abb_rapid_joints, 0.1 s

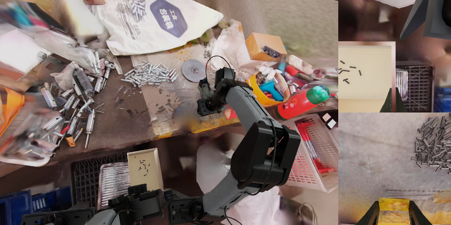R joints -11 118 82 -51 0 -23, 384 -306 30, 6 -1 -100, 21 -98 2, 43. L joints -78 92 31 -9 3 4, 54 -50 -17, 3 -35 -94, -99 -14 2, 3. Camera 150 1 700, 31 -21 -93, -6 -98 20
T_ROB_R: MoveAbsJ [-11.4,117.9,82.2,-50.9,0.0,-23.4], vmax, fine, tool0;
T_ROB_R: g_MoveTo 43.3;
T_ROB_L: MoveAbsJ [-77.6,91.6,31.0,-8.7,2.6,4.1], vmax, fine, tool0;
T_ROB_L: g_MoveTo 3.0;

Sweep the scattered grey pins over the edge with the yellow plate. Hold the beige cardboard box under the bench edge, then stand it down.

T_ROB_R: MoveAbsJ [-11.7,120.6,79.8,-49.0,-0.5,-23.2], vmax, fine, tool0;
T_ROB_R: g_MoveTo 33.2;
T_ROB_L: MoveAbsJ [-77.6,82.0,34.7,-19.9,2.4,4.2], vmax, fine, tool0;
T_ROB_L: g_MoveTo 0.0;
